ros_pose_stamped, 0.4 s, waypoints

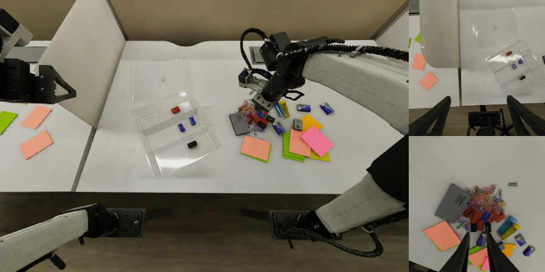R 385 -189 99, 19 3 -98, 75 -65 13, 28. L 275 348 296, 46 -2 -89, -3 -100 1, 94. Camera 57 5 554, 41 1 -91, 1 -100 -1
right_pose: {position: {x: 0.3847, y: -0.1891, z: 0.0992}, orientation: {x: 0.902, y: 0.420, z: 0.094, w: 0.027}}
right_gripper: {position: 0.0278}
left_pose: {position: {x: 0.2753, y: 0.3476, z: 0.2962}, orientation: {x: 0.972, y: -0.012, z: 0.236, w: 0.008}}
left_gripper: {position: 0.0940}

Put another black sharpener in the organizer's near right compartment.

right_pose: {position: {x: 0.3856, y: -0.2462, z: 0.0826}, orientation: {x: 0.890, y: 0.450, z: 0.068, w: 0.035}}
right_gripper: {position: 0.0272}
left_pose: {position: {x: 0.2753, y: 0.3475, z: 0.2963}, orientation: {x: 0.972, y: -0.013, z: 0.236, w: 0.008}}
